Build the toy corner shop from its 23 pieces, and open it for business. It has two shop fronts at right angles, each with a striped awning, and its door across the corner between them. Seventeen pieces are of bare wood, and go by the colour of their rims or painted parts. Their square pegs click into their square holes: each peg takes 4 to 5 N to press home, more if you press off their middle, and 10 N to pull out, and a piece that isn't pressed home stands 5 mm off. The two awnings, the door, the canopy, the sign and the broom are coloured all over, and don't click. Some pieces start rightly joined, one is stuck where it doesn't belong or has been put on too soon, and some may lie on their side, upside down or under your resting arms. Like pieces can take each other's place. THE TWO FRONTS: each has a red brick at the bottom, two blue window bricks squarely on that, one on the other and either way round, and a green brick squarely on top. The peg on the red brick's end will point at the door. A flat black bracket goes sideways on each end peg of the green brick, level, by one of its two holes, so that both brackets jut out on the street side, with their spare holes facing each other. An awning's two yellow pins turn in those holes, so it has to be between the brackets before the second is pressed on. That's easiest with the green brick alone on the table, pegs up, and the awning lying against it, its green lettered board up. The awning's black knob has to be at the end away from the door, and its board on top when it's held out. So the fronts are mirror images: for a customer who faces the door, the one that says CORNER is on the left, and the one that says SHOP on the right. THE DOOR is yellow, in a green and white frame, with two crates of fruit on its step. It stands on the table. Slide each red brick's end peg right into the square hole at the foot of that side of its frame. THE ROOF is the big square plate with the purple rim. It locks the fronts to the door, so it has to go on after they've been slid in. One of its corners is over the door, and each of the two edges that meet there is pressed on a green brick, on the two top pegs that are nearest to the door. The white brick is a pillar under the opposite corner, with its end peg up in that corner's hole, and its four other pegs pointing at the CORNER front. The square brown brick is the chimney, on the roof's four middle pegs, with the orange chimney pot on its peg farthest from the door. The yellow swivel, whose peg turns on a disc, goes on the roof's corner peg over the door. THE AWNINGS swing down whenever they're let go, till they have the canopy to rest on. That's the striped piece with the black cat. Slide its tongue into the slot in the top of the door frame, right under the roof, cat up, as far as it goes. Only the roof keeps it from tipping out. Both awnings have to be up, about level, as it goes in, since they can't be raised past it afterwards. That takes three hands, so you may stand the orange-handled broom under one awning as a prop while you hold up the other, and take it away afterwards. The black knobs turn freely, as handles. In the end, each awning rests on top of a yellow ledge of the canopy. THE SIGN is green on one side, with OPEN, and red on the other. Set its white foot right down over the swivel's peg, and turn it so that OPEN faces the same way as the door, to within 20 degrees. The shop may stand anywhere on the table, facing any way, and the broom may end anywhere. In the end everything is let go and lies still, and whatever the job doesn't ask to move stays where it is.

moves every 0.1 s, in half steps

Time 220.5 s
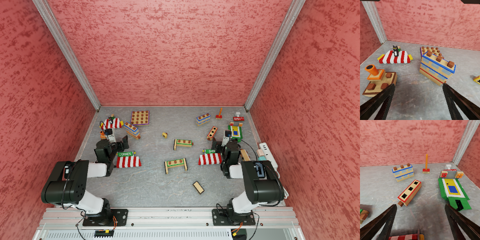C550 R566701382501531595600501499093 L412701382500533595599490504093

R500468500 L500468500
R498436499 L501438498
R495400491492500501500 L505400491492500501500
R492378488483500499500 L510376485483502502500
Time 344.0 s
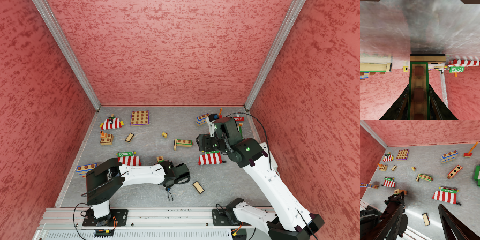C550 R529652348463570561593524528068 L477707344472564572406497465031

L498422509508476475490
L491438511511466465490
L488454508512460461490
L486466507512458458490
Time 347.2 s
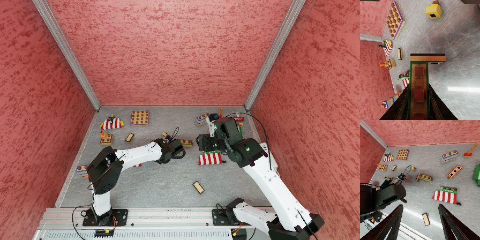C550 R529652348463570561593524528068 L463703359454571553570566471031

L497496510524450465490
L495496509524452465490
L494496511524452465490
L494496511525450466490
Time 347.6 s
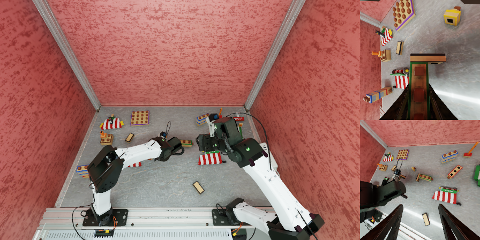C550 R529652348463570561593524528068 L461704360453573550582557495031

L495498512525450466490
L495498512524450468490
L495498512524450468490
L495498512526450469490
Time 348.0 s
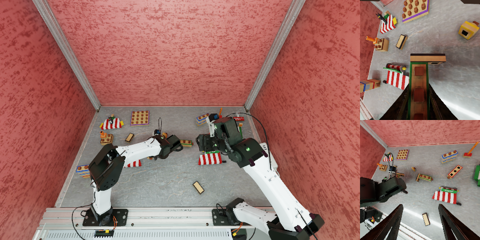C550 R529652348463570561593524528068 L459705362451574547587544521031

L494498511526450469490
L492498509526450469490
L492498509524450471490
L494500511526450472490
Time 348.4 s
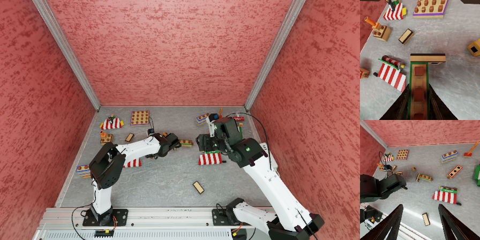C550 R529652348463570561593524528068 L457706364450575544584529545031

L494502511526450472490
L492504509526450472490
L492506509526450472490
L494510511525454474490
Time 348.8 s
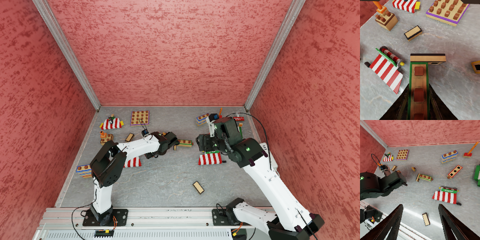C550 R529652348463570561593524528068 L455708365448575541574514566031

L497514510522460477490
L501512508517470483490
L505512504510482488490
L504514501506488492490
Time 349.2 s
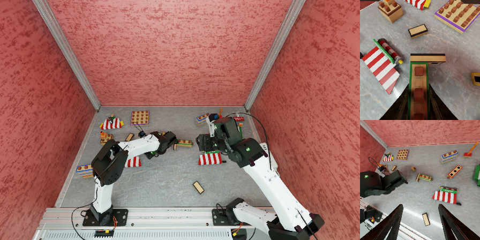C550 R529652348463570561593524528068 L454710366449576540565504576031

L504516501505492494490
L501520498503494497490
L500522497
L501516498
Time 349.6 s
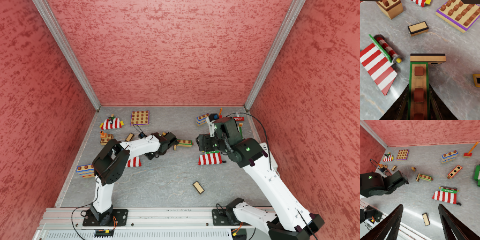C550 R529652348463570561593524528068 L454713366449576540564502577031

L501510498
L501504498
hold
hold
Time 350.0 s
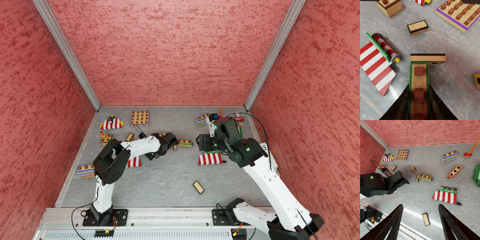C550 R529652348463570561593524528068 L455714367449576540563502577031

L498502496
L500502497
L500502497
hold
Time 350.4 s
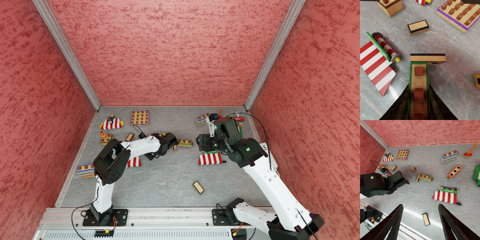C550 R529652348463570561593524528068 L455714366449576540563501578031

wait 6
L500508497
L500516497
L500518497
L501520498498500499490
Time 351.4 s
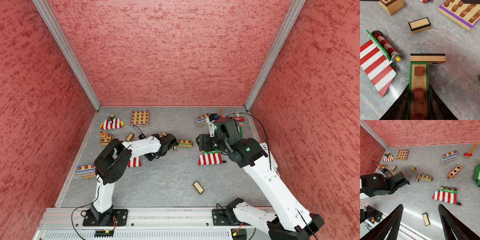C550 R529652348463570561593524528068 L454716366448576539562503578031

L503520503
L505516504
L503516503
L503516503
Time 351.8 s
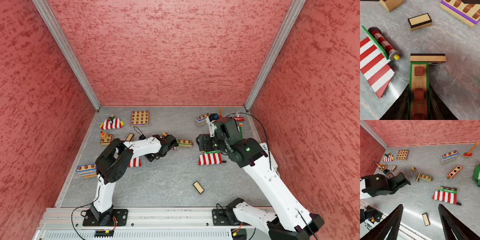C550 R529652348463570561593524528068 L454718365448577538562503578031

L503514503
L502516504
L502512504
L502508504
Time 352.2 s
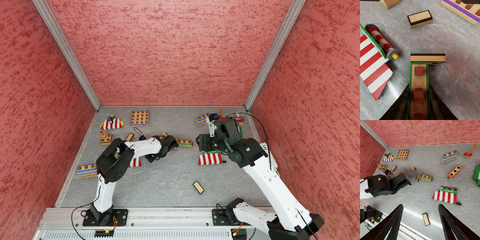C550 R529652348463570561593524528068 L454720365448577538562503578031

L502504504
L502502504
hold
hold
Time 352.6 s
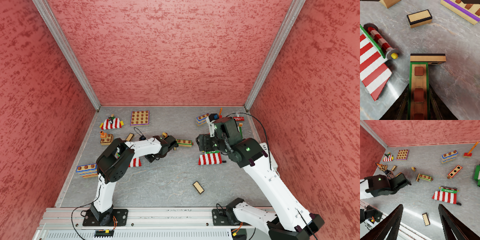C550 R529652348463570561593524528068 L454720366449577538562503578031

L502502501501500498528
L502502501501500498528
L502502501501500498519
hold
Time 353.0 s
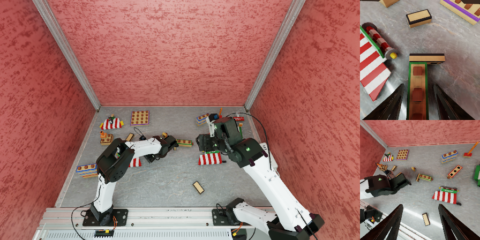C550 R529652348463570561593524528068 L455720366449577539562502578057

hold
hold
L514476486
L532450474
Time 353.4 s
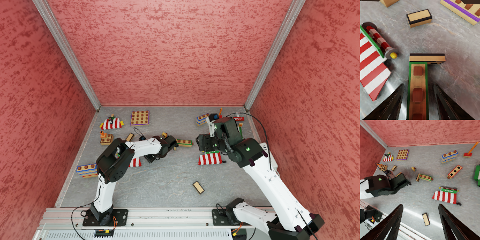C550 R529652348463570561593524528068 L455720365449577538562502579057

L527430471486506504500
L521418471476512506500
L498430475463518511500
L478442474453524513500
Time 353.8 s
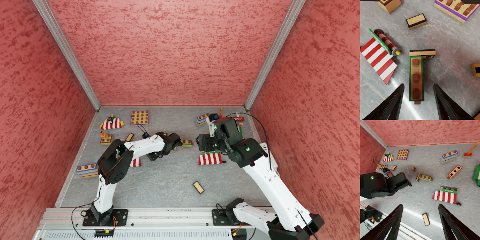C550 R529652348463570561593524528068 L459712363449579534566510575057

L470452477450528510496
L467456480447532508500
L471458481448536503495
L477458484450538500500
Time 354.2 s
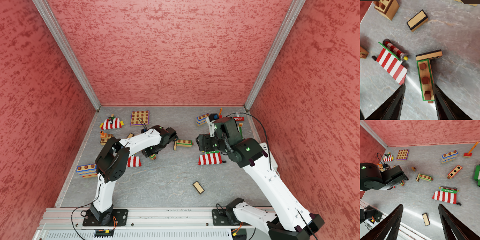C550 R529652348463570561593524528068 L454709362449584521573530561053

L479460485451540496500
L482460487454540493500
L482460490455542489500
L484460492457544485500
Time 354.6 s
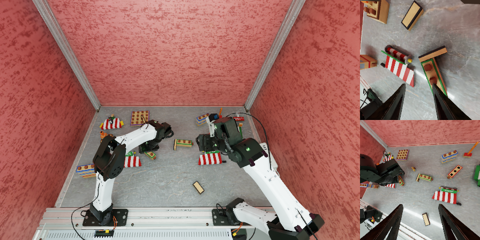C550 R529652348463570561593524528068 L450707362453588509582540540052

L485460490459546484495
L486458491461546481495
L489456494465548479500
L489456494467548477500
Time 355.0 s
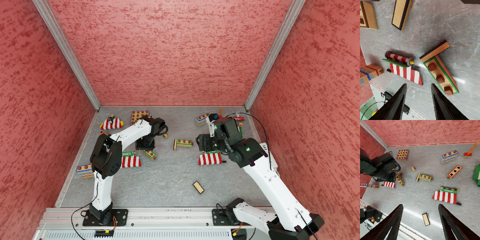C550 R529652348463570561593524528068 L446706362460592498590540516048

L490456497469550474500
L491456498472550474500
L491456498475552471495
L493454499477552471495
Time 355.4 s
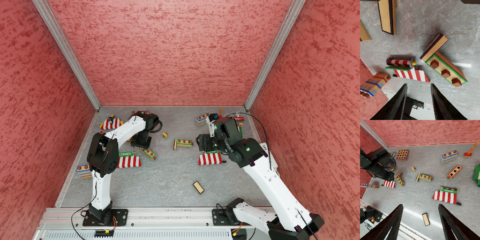C550 R529652348463570561593524528068 L443705362469594491595531491045

L493454499482554469500
L493454502483554467500
L493454502486556467500
L495454506488556467500
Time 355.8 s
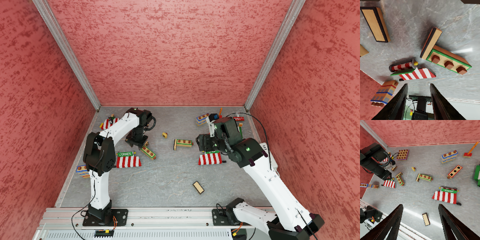C550 R529652348463570561593524528068 L439703363478597486593516467044

L495454506491556467495
L495454506494556466495
L494454508497558466500
L494454508498558467500
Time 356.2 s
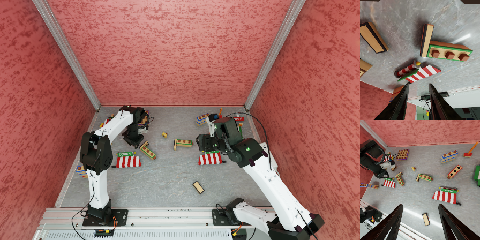C550 R529652348463570561593524528068 L436702365487598483583502445039

L492452509501558467500
L494452511504558467500
L492454509507560467500
L491454511508560468500
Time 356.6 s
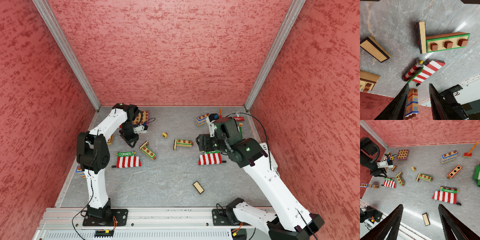C550 R529652348463570561593524528068 L432701367495598483567490426039

L490454512510560469500
L488456514512560471500
L487458513513562472500
L485462508513562475500
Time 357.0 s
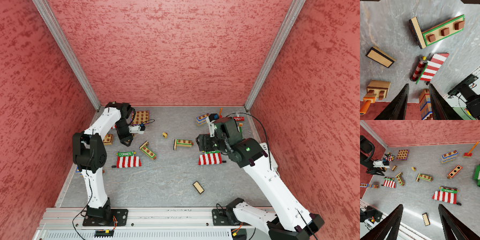C550 R529652348463570561593524528068 L427700369501599484544485412039

L482470506512562476500
L481476505512562479500
L485490496508552484500
L492500488506542487500
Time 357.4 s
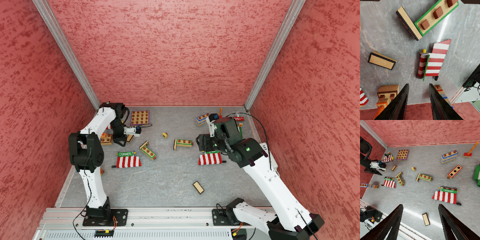C550 R529652348463570561593524528068 L422701368503598482520482404039

L500504484503530490500
L502498491505522491500
L503488497508516491500
L504488501509510492500
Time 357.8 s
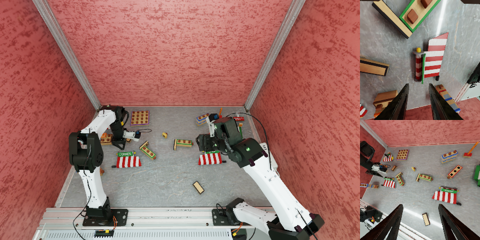C550 R529652348463570561593524528068 L421705366503598479510479403039

L504490501508508494500
L507492501508506494500
L507492504508504494500
L509494502508504494500
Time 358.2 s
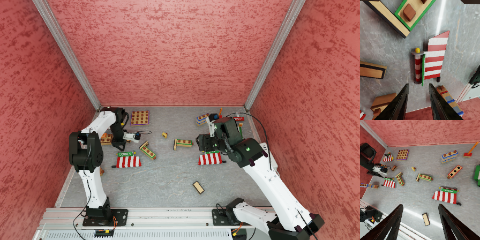C550 R529652348463570561593524528068 L420707365504598478509478403039

L507490504509502495500
L507486504508502494500
L508480506509502495500
L508478506509502495500
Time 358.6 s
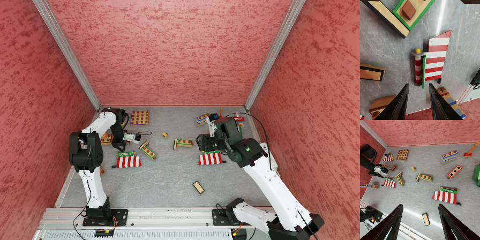C550 R529652348463570561593524528068 L420708365504598479509478403039

L508478506508502494500
L507478504508502494500
L507478504508502494500
L507476504508502494500
L509476502508502494500
L509478502507502495500
L509476502507502495500
L509476502507502495500
L509476502508502494500
L509476502508502494500
L508482499502502494500
L509490495499502494500
L511494493495502496500
L510500491491502495500
L510500491491502495500
L512504489488502495500
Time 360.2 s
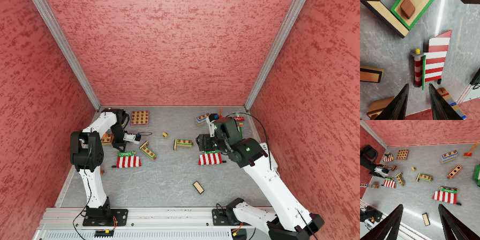C550 R529652348463570561593524528068 L420710364503597476509476403039

L513504490488502495500
L515500492490502497500
L513500490488502495500
L515500489488502495500
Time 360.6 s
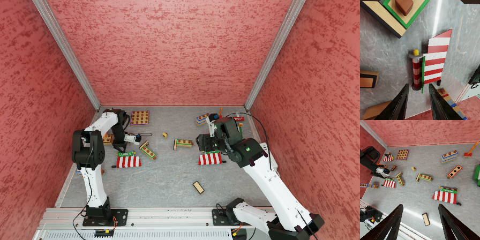C550 R529652348463570561593524528068 L420712364503596472509472404039

L513498490490502497500
L512494492493502496500
L511490493495502496500
L512488495
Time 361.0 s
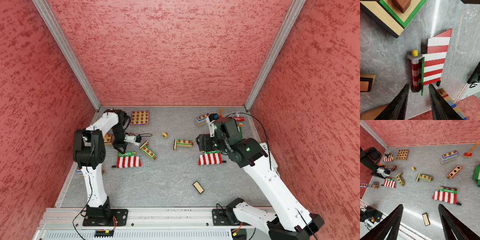C550 R529652348463570561593524528068 L420713363503595470509470405039

L512488495
L512488495
L512488495497502495500
L512488495
L513490497
L513490497
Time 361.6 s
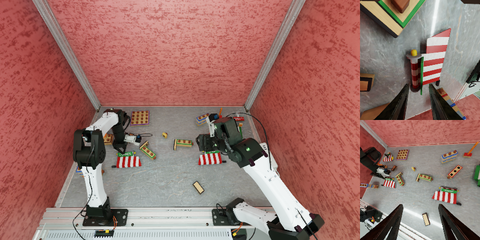C550 R529652348463570561593524528068 L420712363503595469509469405039

L513492497
L513492497
L513492497
L513492497
L513492497
L513494497
L511496496
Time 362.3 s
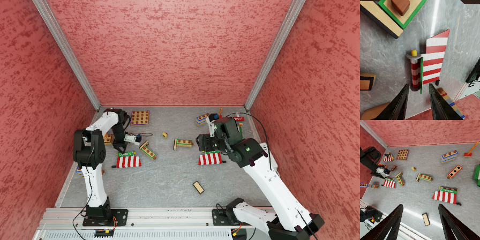C550 R529652348463570561593524528068 L421712363503595469509469405039

L508498496
L507498498
L507498498
L507498498
L507498498
L507498498
L506500499
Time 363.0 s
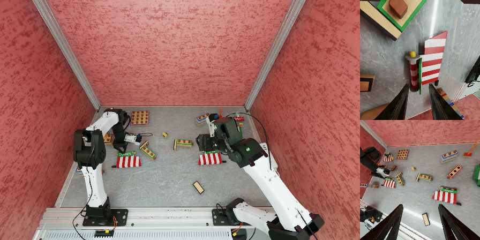C550 R529652348463570561593524528068 L421711363504595469508468405039

L504500501
hold
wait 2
L500506497497500500500
L501510496494500501500
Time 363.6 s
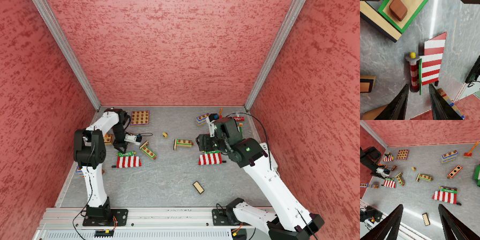C550 R529652348463570561593524528068 L422712363505595468507468406039

L501512493493500502500
L501514493492500501500
L501512493493500502500
L498512493493498502500
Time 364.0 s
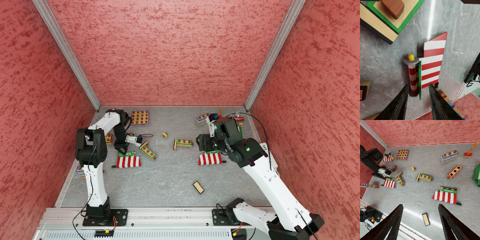C550 R529652348463570561593524528068 L422714362505593464507464407039

L498512493493498502500
L499510492493498502500
L499508494494498501500
L498502496
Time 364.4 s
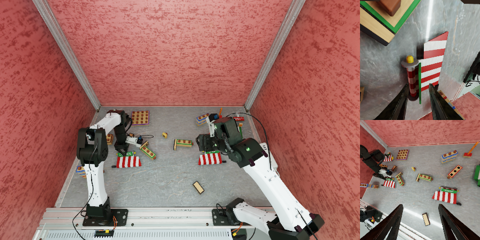C550 R529652348463570561593524528068 L422715361504592462507462408039

hold
hold
hold
L498500499499498502461
L498500499499498502462
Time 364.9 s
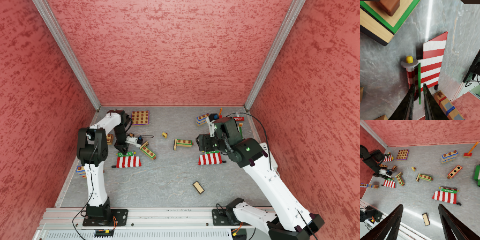C550 R529652348463570561593524528068 L422715361505592461507461408010

L498500499499498502484
hold
hold
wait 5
L497476482
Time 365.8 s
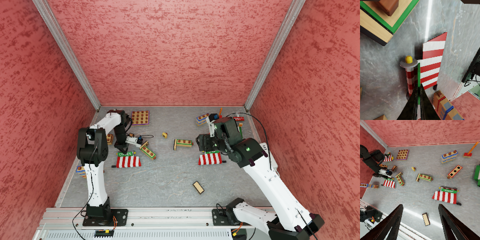C550 R529652348463570561593524528068 L422715360505592461508460408004

L495448465
L495414462516494500498
L495382465531488500498
L500366474543478499498
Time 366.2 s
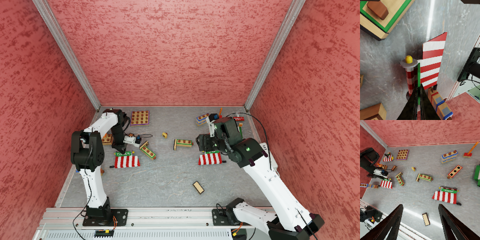C550 R529652348463570561593524528068 L422705357505595469510468406004

L505372481545472499498
L510392482538466498498
L511408483534462497498
L516416484532458493498
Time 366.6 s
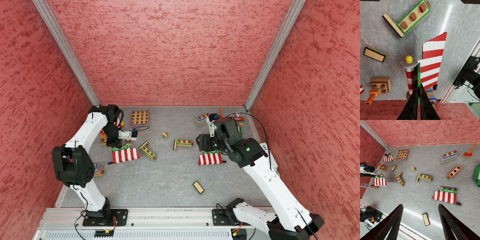C550 R529652348463570561593524528068 L423688356508599491525489404004

L517418483532454493498
L520422485532452490498
L523424488531450487498
L526432491528450485498
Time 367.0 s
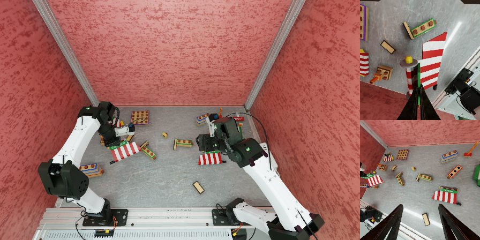C550 R529652348463570561593524528068 L425677353511599506547501412004

L526436493527448483498
L528440497527446481498
L529442503528446479498
L528444507526446478498
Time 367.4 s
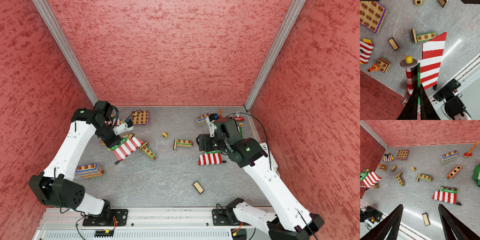C550 R529652348463570561593524528068 L429669351514598517567503426004

L529448512525446476498
L531452516523444475498
L532452518523444472498
L532454521521444471498
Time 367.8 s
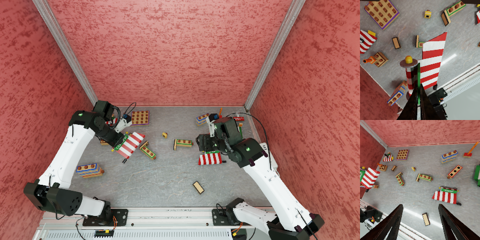C550 R529652348463570561593524528068 L433665351517596524584499446004

L532456524520444470498
L537460528518446468498
L537462531518446468498
L540466533517446467498
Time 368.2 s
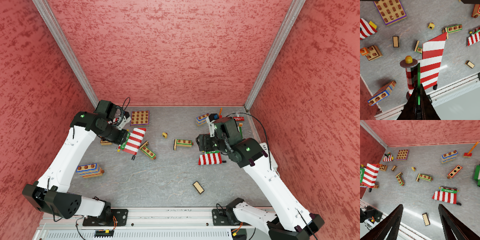C550 R529652348463570561593524528068 L438663352520594529595490469004

L539468535515446466498
L540474539513446466498
L542480540513446466498
L547488544510446466498
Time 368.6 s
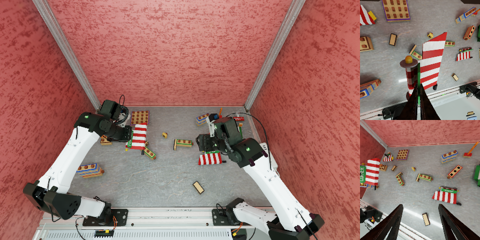C550 R529652348463570561593524528068 L444663354523591533597477494004

L547498547507446467498
L549504554504446467498
L549514557501446467498
L555522559500446469498
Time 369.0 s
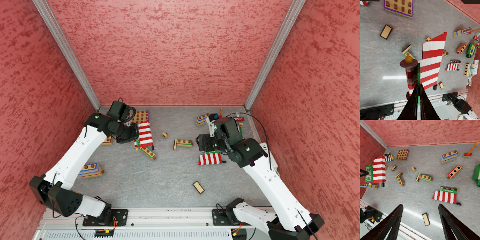C550 R529652348463570561593524528068 L451667358526590534592466519004

L555528559499446470498
L558534559499448470498
L557542560499448473498
L542528550504460480498
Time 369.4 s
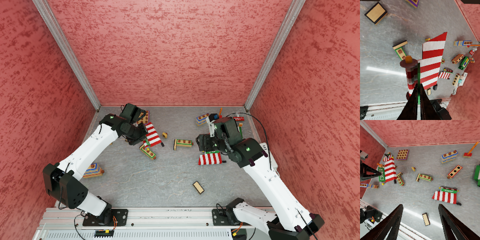C550 R529652348463570561593524528068 L460676362528591531581461543004

L540530549505462481498
L540536549505462481498
L540544549504464483498
L538556545502466486498
